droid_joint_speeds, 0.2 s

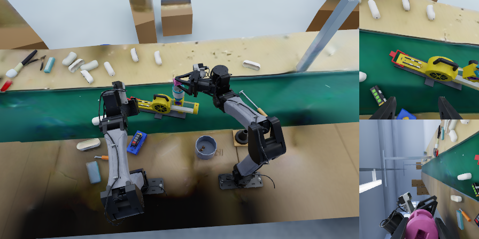R joints 17 88 61 22 -54 86, 372 32 296, 32 94 -5, -3 -4 -100, 33. L joints 10 58 57 -38 14 -4, 314 248 237, 77 -10 -63, 3 -98 20, 52. Camera -193 49 982, 48 -1 -88, -6 -100 -2

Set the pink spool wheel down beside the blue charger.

[0.02, -0.01, 0.00, -0.02, 0.05, -0.01, 1.00, 0.06, 0.22, 0.29, -0.08, 0.94, 0.70, 0.43]
